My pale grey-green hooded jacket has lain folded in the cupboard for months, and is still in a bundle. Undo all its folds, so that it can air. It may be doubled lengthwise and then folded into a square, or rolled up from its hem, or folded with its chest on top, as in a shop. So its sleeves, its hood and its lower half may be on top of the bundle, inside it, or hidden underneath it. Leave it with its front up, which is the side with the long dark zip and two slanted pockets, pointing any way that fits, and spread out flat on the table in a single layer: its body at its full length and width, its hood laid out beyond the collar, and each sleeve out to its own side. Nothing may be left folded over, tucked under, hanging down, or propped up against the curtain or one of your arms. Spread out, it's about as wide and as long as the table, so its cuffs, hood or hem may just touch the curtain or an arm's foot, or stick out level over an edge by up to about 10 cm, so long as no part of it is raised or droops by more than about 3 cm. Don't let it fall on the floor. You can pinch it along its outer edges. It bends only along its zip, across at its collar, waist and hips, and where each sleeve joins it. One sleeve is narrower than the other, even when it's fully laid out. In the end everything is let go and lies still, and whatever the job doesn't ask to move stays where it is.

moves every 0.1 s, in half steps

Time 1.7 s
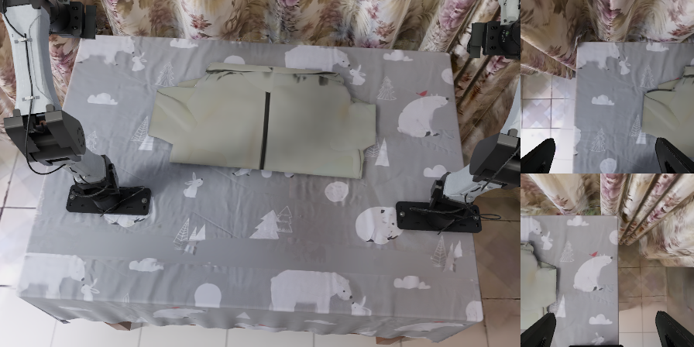C565 R623710427502588547600500495092 L396713440500588547600504493093

R477518508498496500460 L523518506498506500460
R455536517496490498460 L543536513498514500460
R441546521494488498460 L557546516498518500460
R441544519496492498477 L561542513498518500477
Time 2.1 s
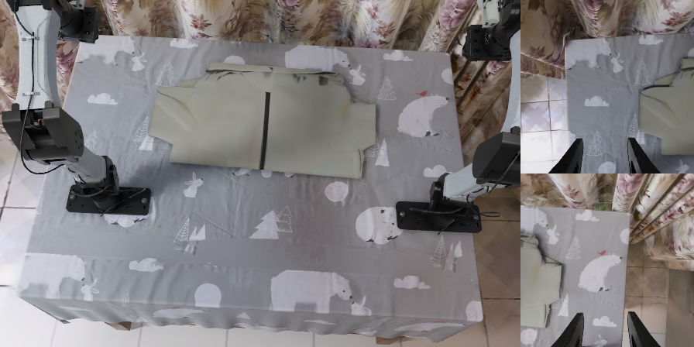C565 R615717430498590544600500503036 L402720442504590543599504484037

R441544519496494498490 L561538511500516502488
R445544518496494498500 L559536514500514502500
R445544520496494498500 L559540512500514500500
R444548522496494498500 L559542514500514500500
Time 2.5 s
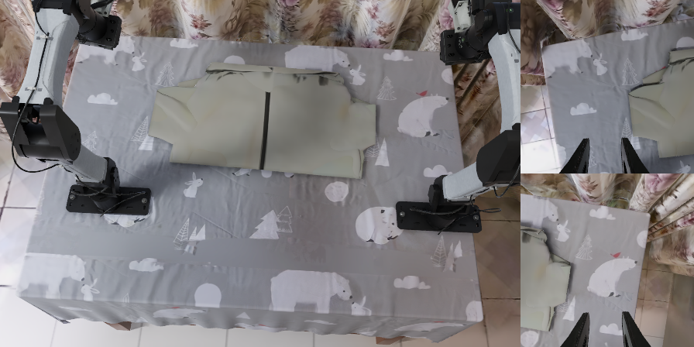C565 R605724434496591542599500511031 L413728445508591542596504473030

R444552522494494496500 L559544514498516500500
R442554523494494496500 L559546516498516500500
R442554525494494496500 L562550519496516500500
R444552522494492498500 L562550517494516500500
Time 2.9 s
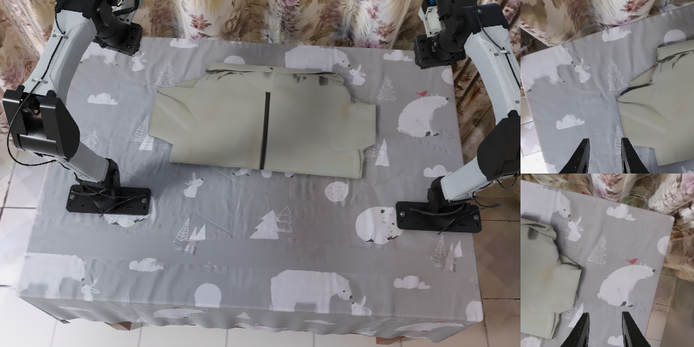C565 R594733438494592538598499518031 L423736448512591539592504462030

R444552522494492498500 L562552517494516500500
R442552523494492498500 L562552517496516500500
R442552523494492496500 L561550515496516500500
R441554521492492497500 L561550513496518500500
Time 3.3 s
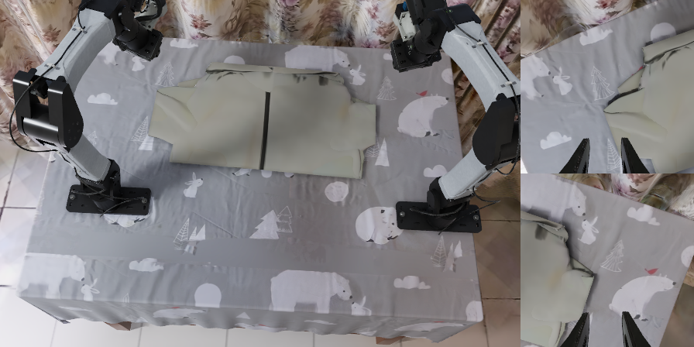C565 R583742442492594534597499525031 L433744451515592535588503453030

R440554523494490496500 L563552515496518500500
R442552523494490498500 L563552513496518500500
R440552523494490498500 L565552513496520502500
R438550523494490498500 L565552513496520502500
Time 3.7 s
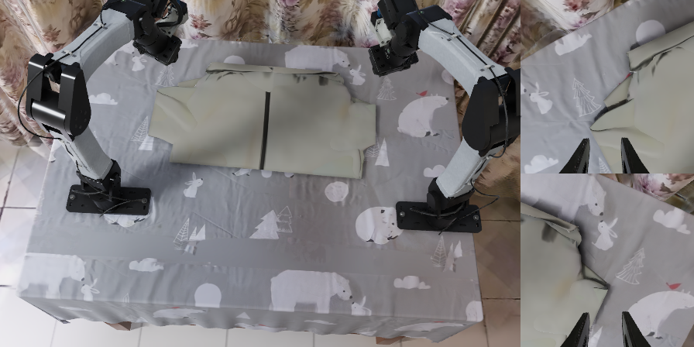C565 R573752445491596528595499533031 L443753454518593532583503444030

R436546525496490498500 L563550513496522502500
R434542531498490500500 L561554513496522500500
R435536537502490502500 L561552515496522500500
R439532537502490502500 L561548513498520498500
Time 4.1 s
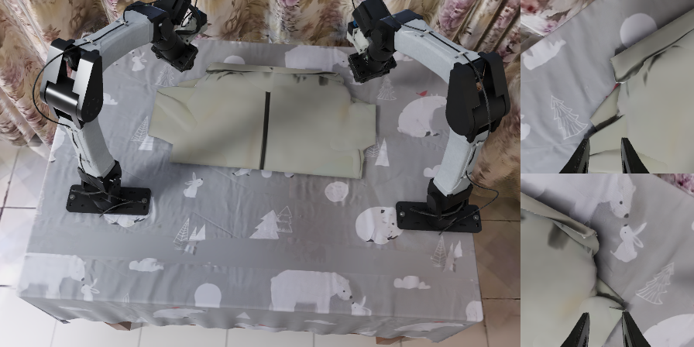C565 R564762448492597523592499539031 L451763456518595526577503436030

R454516528502494504500 L549530510500516496500
R470516522504496504500 L535522507502510494500
R477516520506498506500 L523522506502506494500
R481522513506500506500 L518532501500504496500
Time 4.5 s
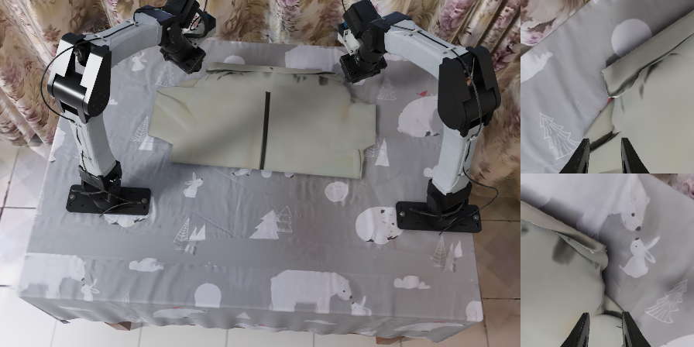C565 R560766451490596525591499541031 L455768458520594527575503433030

R488530503 L514538493496504498500
R494534494 L514534493496504498500
R494532494 L514526495
R492528497 L514522495
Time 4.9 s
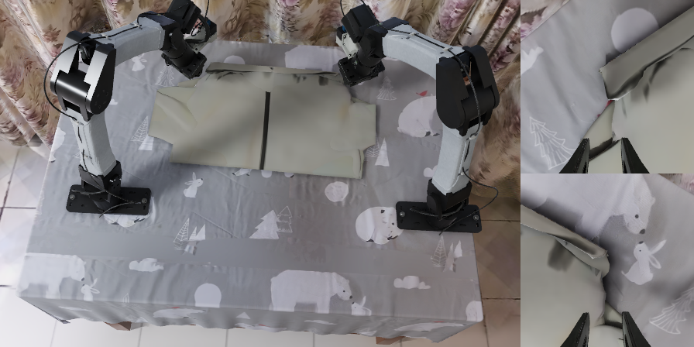C565 R560770451490596525591499541031 L455772458519594526575503433030

R492526497 L514522495
R492526497 L514522495
R494526496 L514522493
R494520496 L514516493
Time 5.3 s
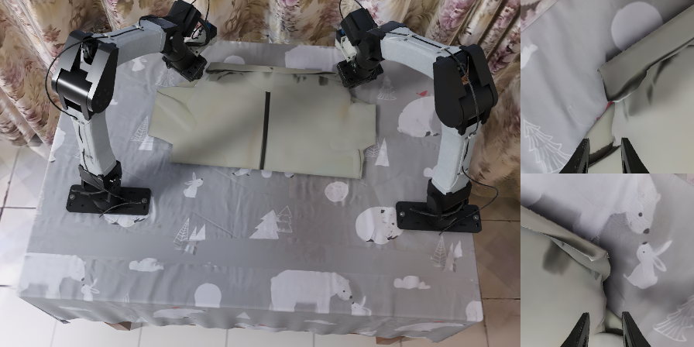C565 R560773451490596525591499541031 L454775458519595526574503433030

R494514496 L514510495
R494510496 L516506497
R494508496 L516506497
R494508496 L516504497
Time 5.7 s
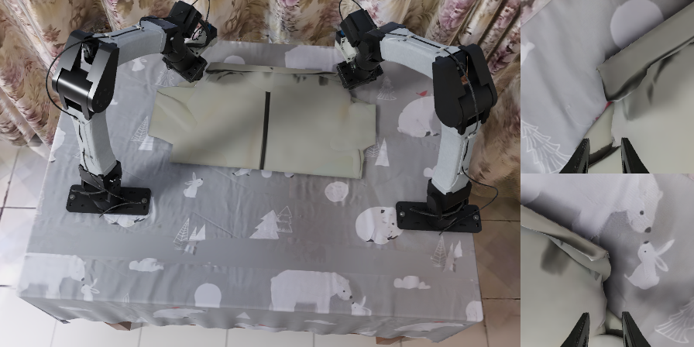C565 R560773451490596525591499541031 L455775457519595526574503433030

R494506498 L514504497
R496506498 L512504497
R498502498 L508502497
L504502498
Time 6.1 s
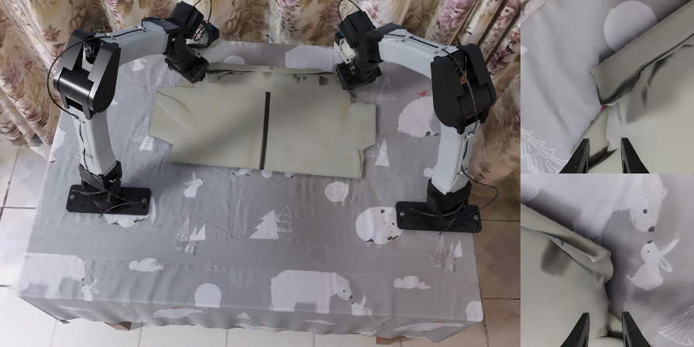C565 R559774451490596524591499541031 L456776457521594525573502432030

hold
hold
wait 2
R498508500 L502508500502500500500
R496516498504500502500 L506514500502498498500
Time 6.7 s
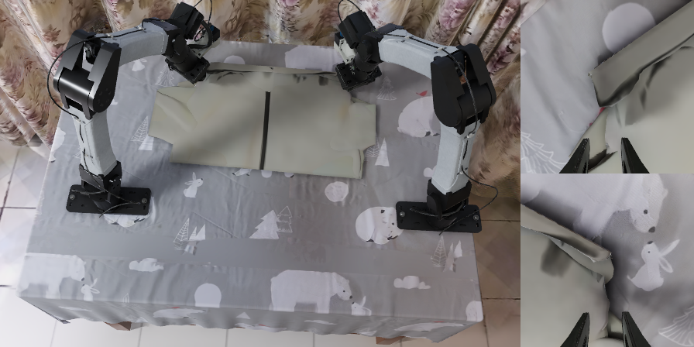C565 R559775451489596525591499541031 L457776457522594526573502432030

R496520498 L506518496
R500518494502500500500 L504518496500496500500
R500512498 L500516498
R502514500 L498516498
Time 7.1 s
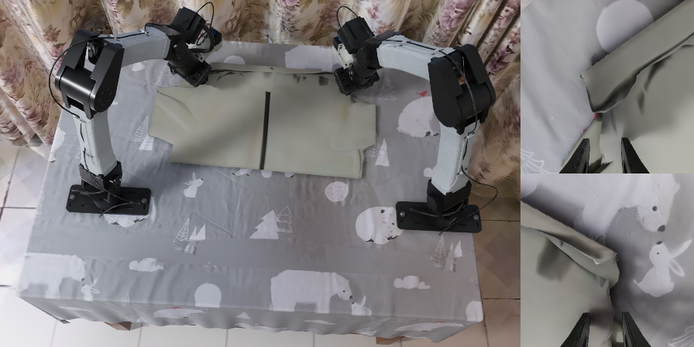C565 R558778451488596527591500541031 L458779457523594527573502432030

R502514500 L496518500
R502514500 L496516500
R502512498 L496512498
R502510498 L496508498
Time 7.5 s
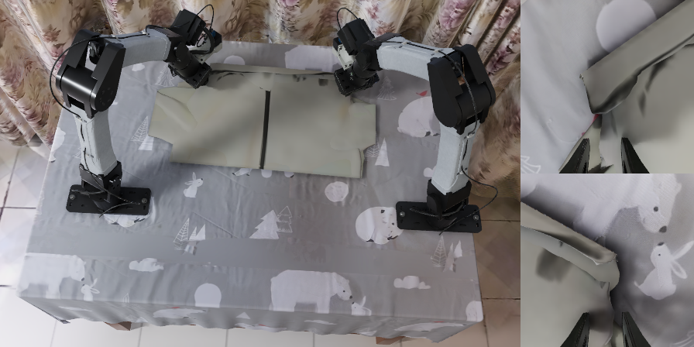C565 R558779451488595527591500541031 L458780457523593527573502432030

R502508498 L496508498
R502508498 L496508498
R502508498 L496506498
R502508498 L496506498
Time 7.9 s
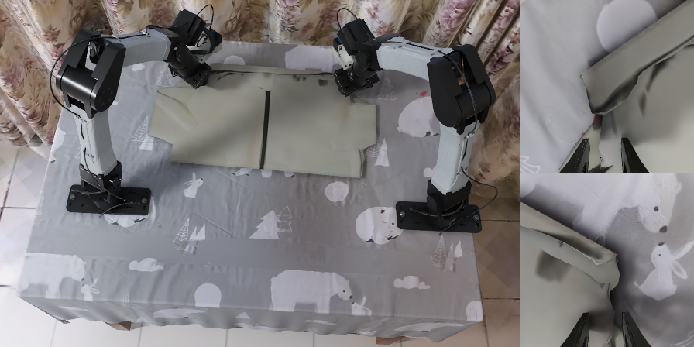C565 R558779451488595527591500541031 L458781457523593527574502432030

R502506498 L496506498
R502506498 L496506498
R502504498 L496504498
R502504498 L496504498
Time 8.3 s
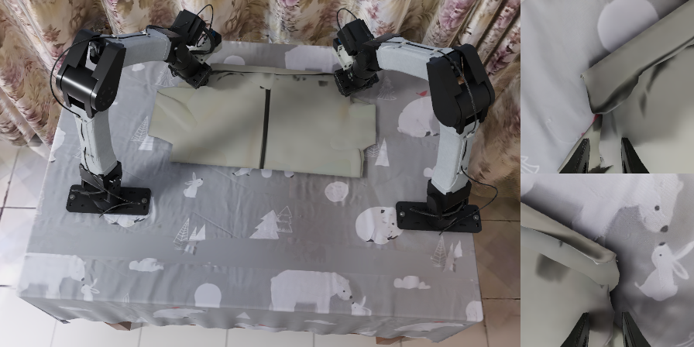C565 R558779451488596527591500541031 L458781457523594527574501433030

R502504498 L496504498
L498504498
L498504498
L498504498
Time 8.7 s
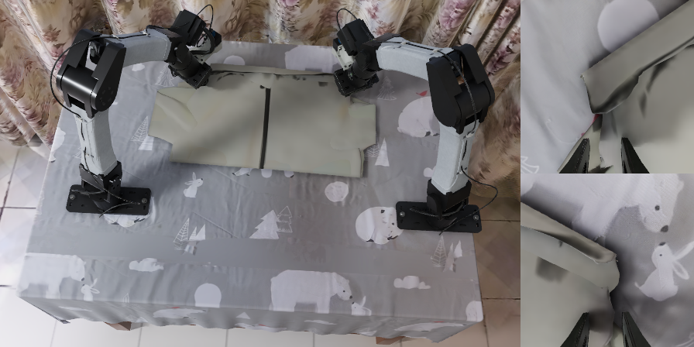C565 R558779451488596527591500541031 L458781457523594527574501433030

L498502498
L498502498
hold
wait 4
R502502500500500500469 L500502498500500500470
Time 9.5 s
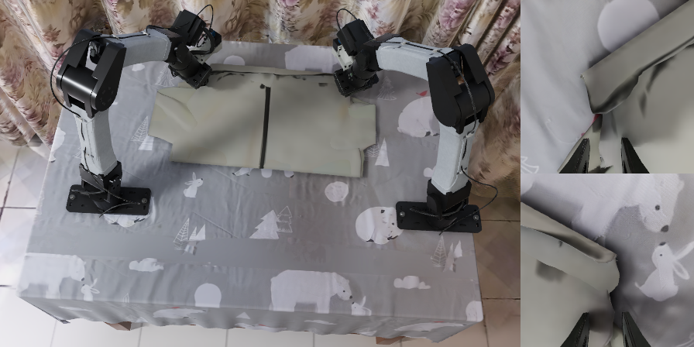C565 R558779451488596527591500541020 L458781457523594527574501433020

R502500500500500500469 L500502498500500500470
R502500500500500500491 L498502498500500500490
hold
R502498502
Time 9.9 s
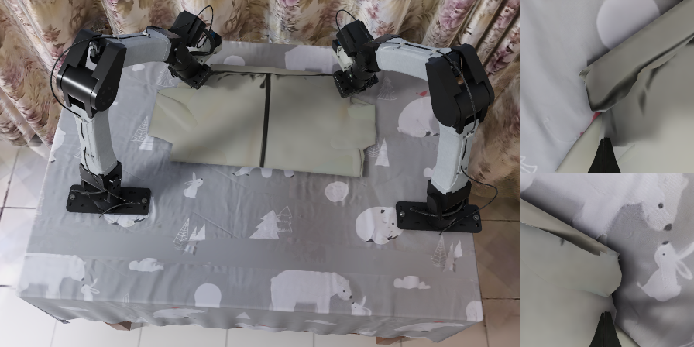C565 R558780450488596527591500541000 L458781456522594527574501433000

R502498502
hold
hold
hold
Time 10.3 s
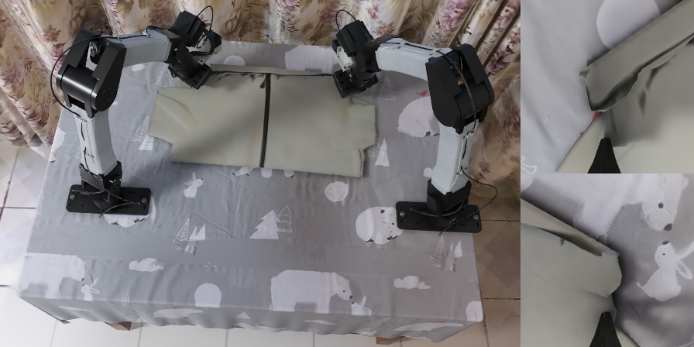C565 R558780450488596527591500541000 L458782456522594527574501433000

hold
hold
hold
hold
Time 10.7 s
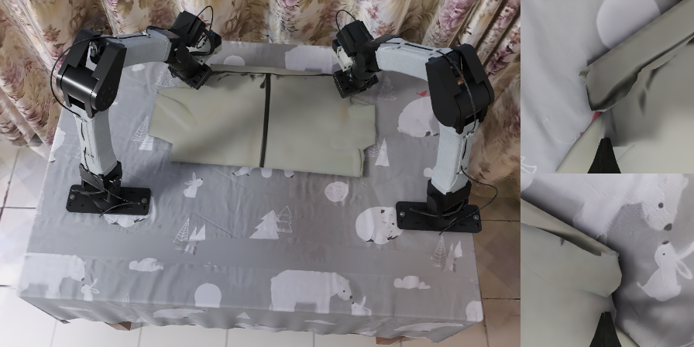C565 R558780450488596527591500541000 L458782456522594527574501433000

hold
hold
hold
hold
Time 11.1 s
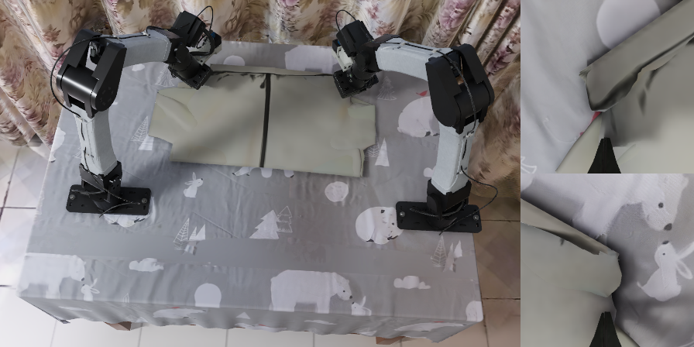C565 R558780450488596527591500541000 L458782456522594527574501433000

hold
R500498500500500500530 L500498502500500500530
R500498500500500500530 L500498502500500500530
R496498498500498502519 L502498500500500500519
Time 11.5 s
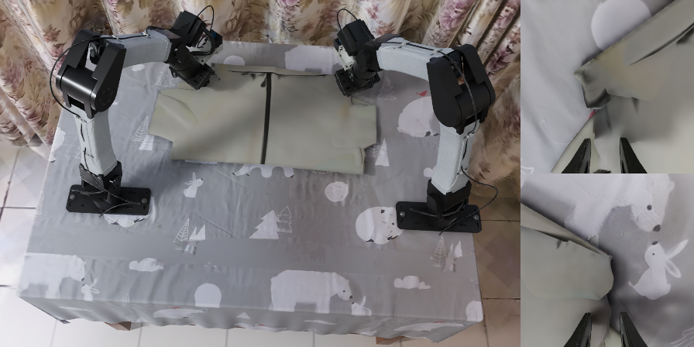C565 R559779451491595529591497540028 L459781456524593526574500432028

R492502497 L496502502
R492504497 L494502502
R492504495496500504500 L494502504
R492504495496500504500 L494502504
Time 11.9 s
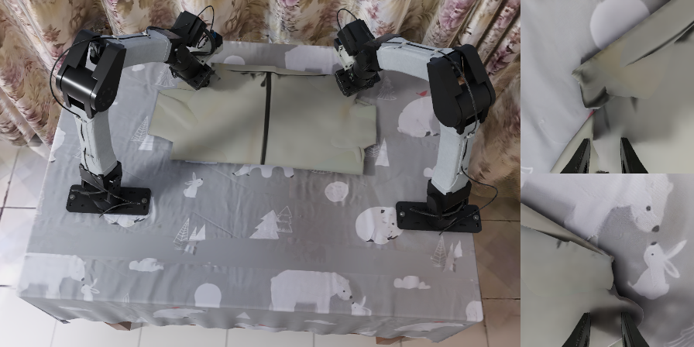C565 R560779451491595529591496541030 L459781456524593526573500432029

R492504495496500506500 L494502504
R492504495496500506500 L496502504
R492508497496500504500 L496504502
R494510496496500504500 L496506502
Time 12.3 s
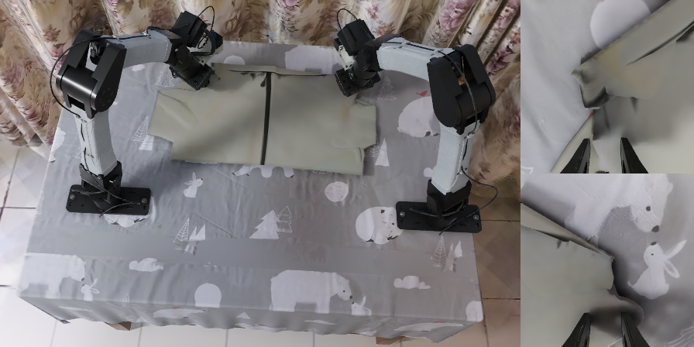C565 R560779451491595529591496541030 L459781456524593526573501432029

R494512496496500504500 L496508502
R494516496496498504500 L496512502
R494516496496498504500 L498510502
R494516494496498504500 L498510502
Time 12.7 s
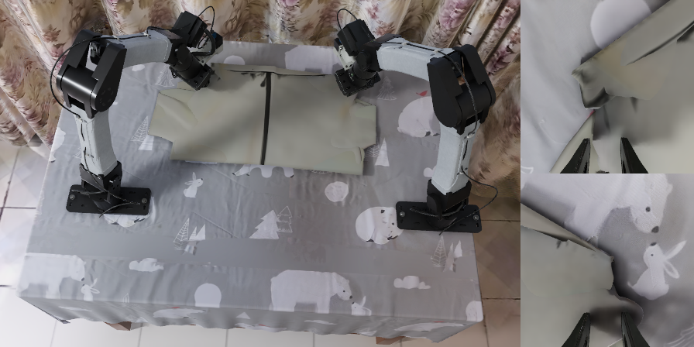C565 R560779451491595529591496541030 L459781456524594527573501432029

R494516494494498504500 L498510502
R493516492494498504500 L498510502
R494516494494498504500 L498510502
R493516492494498504500 L498510502
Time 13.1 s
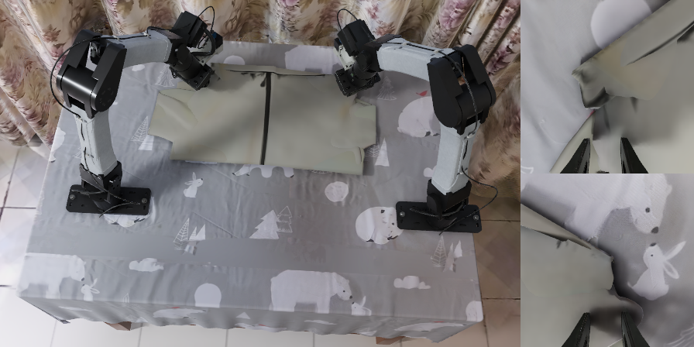C565 R559779451491595530591496541030 L459781456523594527573501432029

R493516492494498504500 L498510502
R493516492494498504500 L498510502
R493516492494498504500 L498510502
R493516492494498504500 L498510502
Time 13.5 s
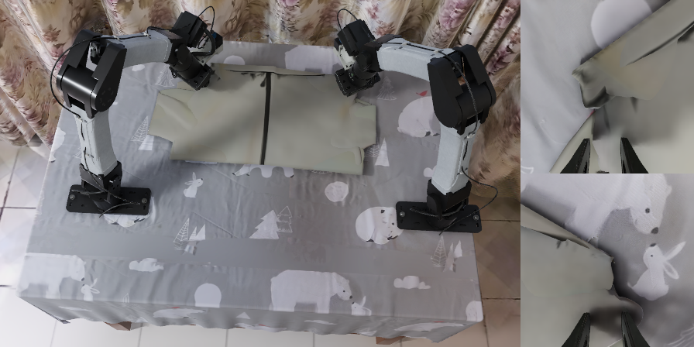C565 R559779452491595530591496541030 L459781456523594527574501432029

R493516492494498504500 L498510502
R493516492494498504500 L498510502
R493516492494498504500 L498510502
R493516492494498504500 L498510502
R493516492494498504500 L498510502
R493516492494498504500 L498510500
R493516492492498505500 L498510502
R493516490492498505500 L498510500
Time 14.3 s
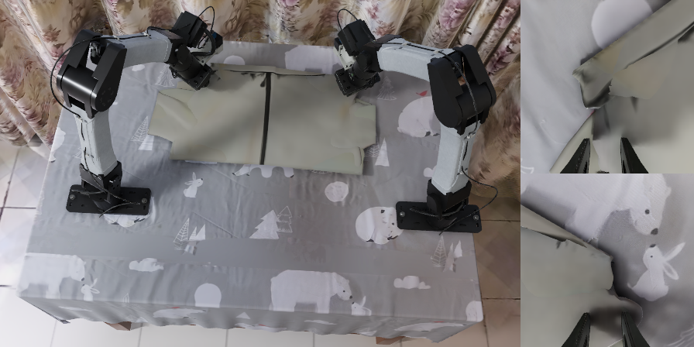C565 R559779452490595530591496540030 L459781456523594527574501432029

R493516492492498505500 L498510500
R493516492492498505500 L498510500
R493516490492498505500 L498510500
R493516492492498505500 L498510500
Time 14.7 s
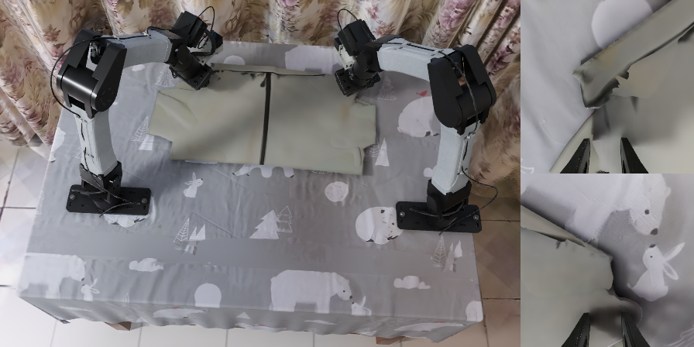C565 R559779452490595530591496540030 L459781456523594527574501432029

R493516490492498505500 L498510500
R493516490492498505500 L498510500
R493516490492498505500 L498510500
R493516490492498505500 L498510500
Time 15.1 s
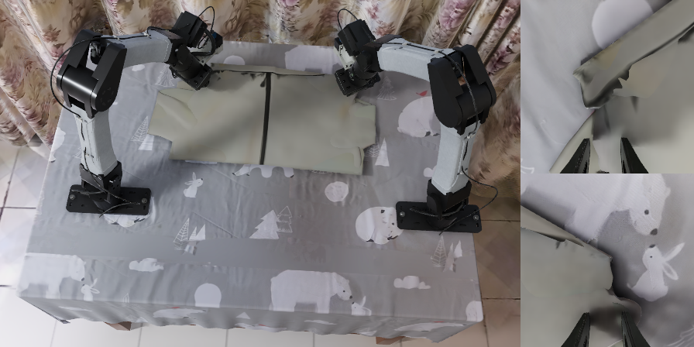C565 R559779452490595531591496540030 L459781456523594527574501432029

R493516490492498505500 L498510500
R493516490492498503500 L498510500
R493516490492498505500 L498510500
R493516490492498505500 L498510500
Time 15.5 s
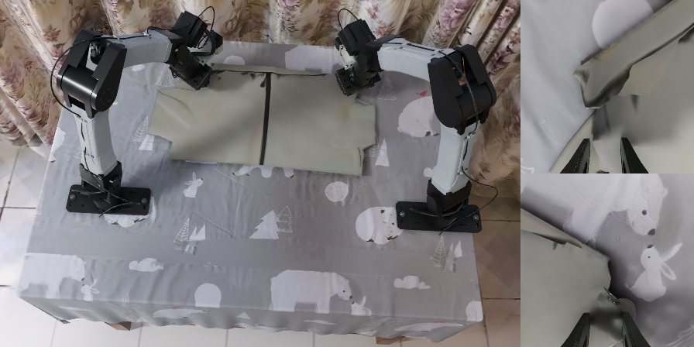C565 R560779452491595530592496540031 L459781456523594527574501432030

R491516489492498505500 L498510500
R491510493494498504500 L498508500
R491510493494498502500 L498508500
R491508493 L498508500
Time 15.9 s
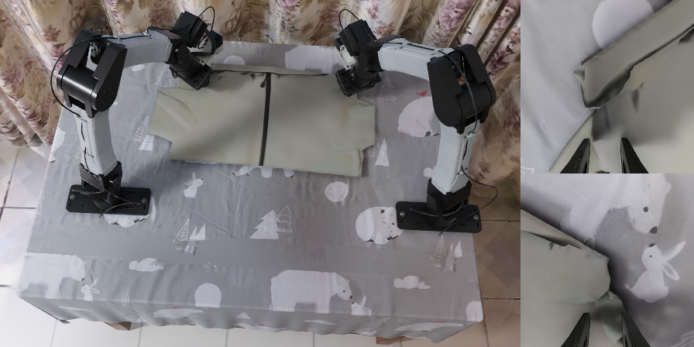C565 R560780452490595530592497540031 L459781456523594527574501432030

R491508493 L498508498
R491508493 L498508500
R491508493 L498508498
R491508493 L498508498
R493508492 L498508498
R493508492 L498508498
R493508492 L498508498
R493508492 L498508498
R493508492 L498508498
R494508494 L498508498
R494508494 L498508498
R494506494 L500508498
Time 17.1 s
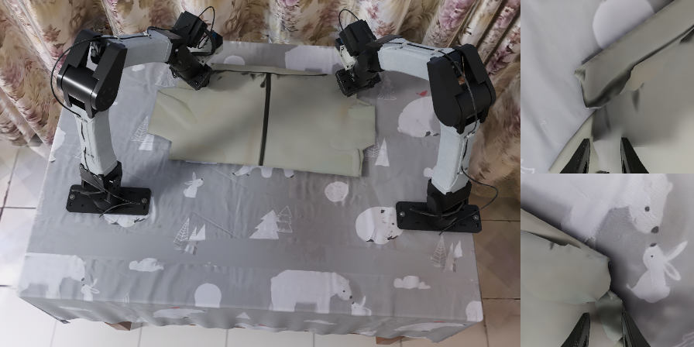C565 R560780452490595529592498540031 L459782456523593527574502432030

R494506494 L498508498
R494506494 L498508498
R494506494 L498508498
R494506494 L500508498
R494506494 L500508498
R494506494 L498508498
R494506494 L498508498
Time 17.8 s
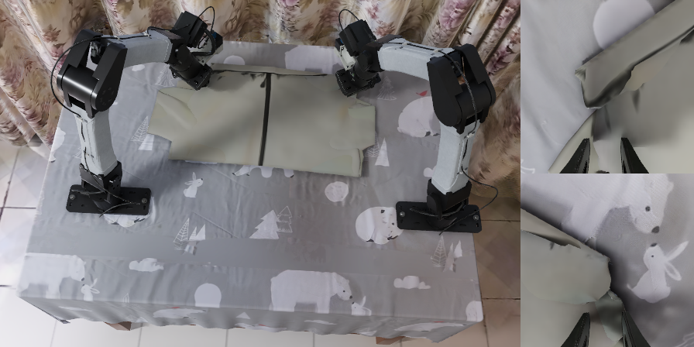C565 R560780452489595529592498540031 L459782456523593527574502432030

R494506494 L500508498
R494506494 L500508498
R494506494 L498508498
R494506494 L500508498
R494506494 L500508498
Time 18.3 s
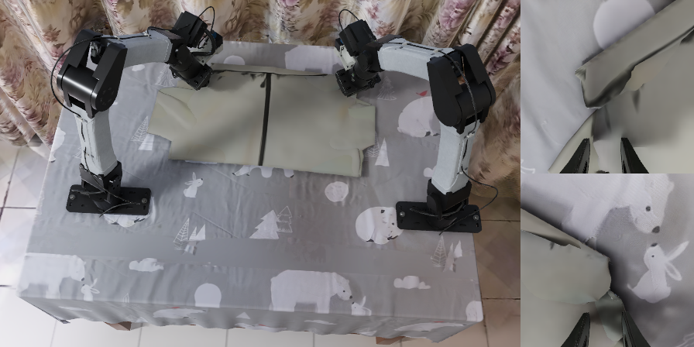C565 R560780452489595529592498540031 L459782457523593527574502432030

R494506494 L500508498
R494506494 L500508498
R494506494 L500508496
R494506494 L500508496
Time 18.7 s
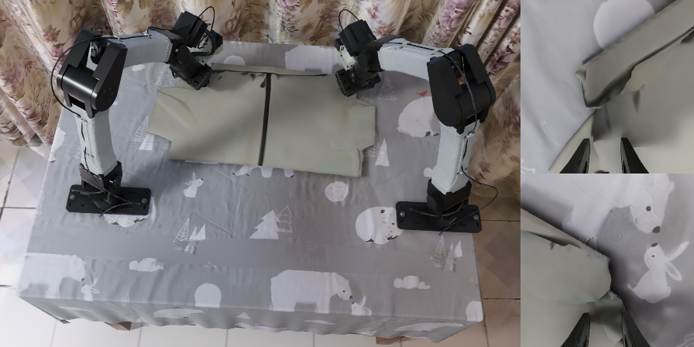C565 R560780452489595529592498540031 L459782457523593527574502432030

R494506494 L500508496
R496506494 L500508496
R496506494 L500508496
R496506494 L500508496
R496506494 L500508496
R496506494 L500508496
R496506494 L500508496
R496506494 L500508496
R496506494 L500508496
R496506494 L500508496
R496506494 L500508496
R496506494 L500508496
R496506494 L500508496
R496506494 L500508496
R496506494 L500508496
R496506494 L500508496
R496506494 L500508496
R496506494 L500508496
R496506494 L500508496
R496506494 L500508496
R496506494 L500508496
R496506494 L500508496
R496506494 L500508496
R496506496 L500508496
R496506496 L500508496
R496506496 L500508496
R496506496 L500508496
R496506496 L500508496
R496506496498498500470 L500508496498500498470
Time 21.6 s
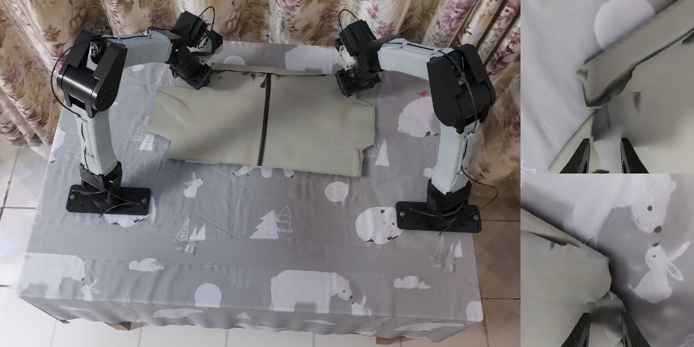C565 R559780451488595528591500540021 L459781457523593528574502433020

R496506496498498500470 L500508496498500498470
R502506498500500496490 L498510494496500500490
R504506498 L497508490
R504506498 L499508492
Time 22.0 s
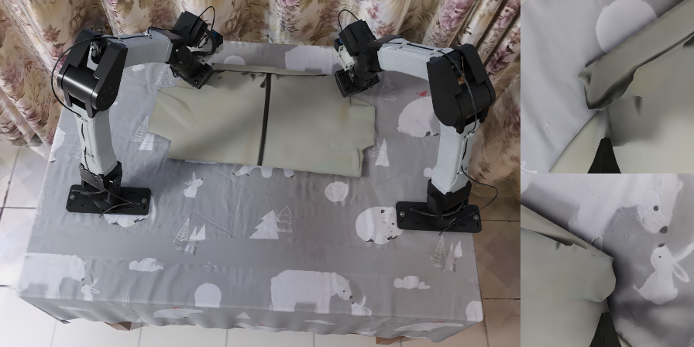C565 R559780451487595528591501541000 L459782457523593529574503433000

R502504498 L499508492
R504504498 L499508492
R504504498 L499508492
R504504498 L499506492
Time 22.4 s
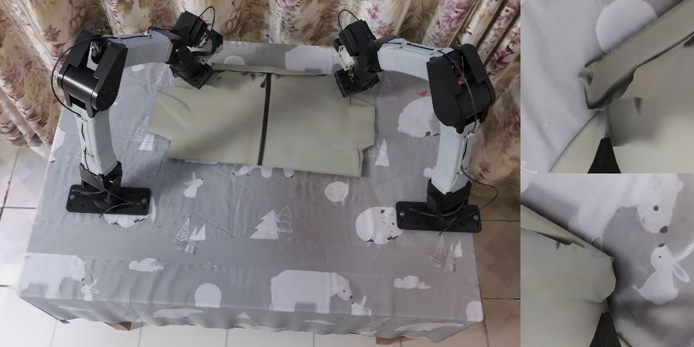C565 R559780451487595528591501541000 L459782457523593529574503433000

R502504498 L499506492
R504504498 L499506492
R504504498 L499506492
R504504498 L499506492
R504504498 L499506492
R504504498 L499506492
R504504498 L499506492
R504504498 L499506492
R504504498 L499506492
R502504498 L499506492
R504480498500500496530 L499482492496502498530
R504456498500500496530 L499458492496502498530
R498458502502500498518 L503460492496502496519
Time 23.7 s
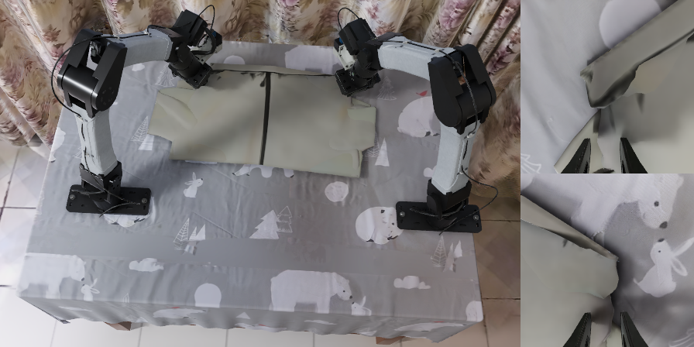C565 R559779450488596525591501542029 L457781457520594527574503433029

R497468510 L508464497500502494500
R499468518510502501500 L514464503503502490500
R502468524512504501500 L514464505505502490500
R500466526514504501500 L514464505505502490500
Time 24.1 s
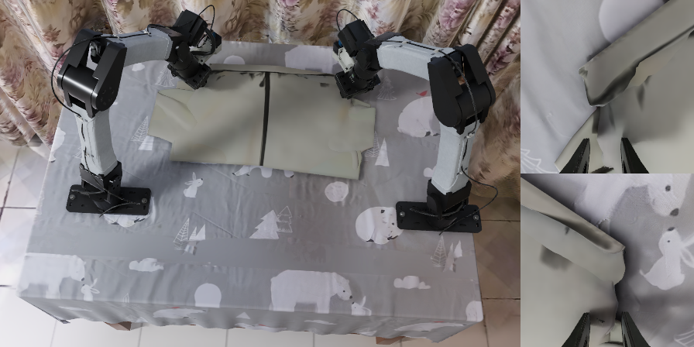C565 R559779448488597521591502542030 L457781456519595526574503433030

R500466526514504501500 L514464505505502490500
R500466526514504501500 L514464505505502490500
R500468526512504501500 L513466507505502492500
R500468524512502501500 L513468509505502492500
